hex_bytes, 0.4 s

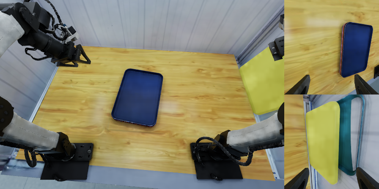R 539 351 348, 57 79 21, 82 -58 -5, 79. L -252 424 362, 46 87 16, 89 -44 -15, 73. Camera 615, 0 89 45, 100 0 0

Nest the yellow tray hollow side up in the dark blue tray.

8008008008008008002D68307DA76D7DE83A801300
